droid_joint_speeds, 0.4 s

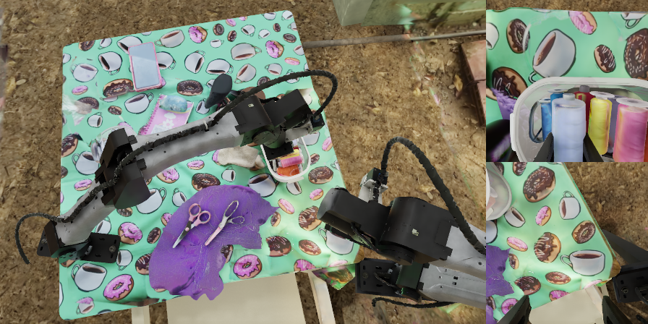R joints 69 67 59 -75 11 86, 100 -228 139, 23 3 -97, -28 -95 -9, 67. L joints -59 141 132 -58 -2 11, 300 -88 74, 24 -32 -92, -92 -36 -12, 26. Camera -17 -24 810, 33 4 -94, 10 -99 -1

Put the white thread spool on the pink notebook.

[0.00, 0.00, 0.00, 0.00, 0.00, 0.00, 0.28, 0.06, -0.50, -0.60, 0.09, 0.08, 0.15, 0.80]
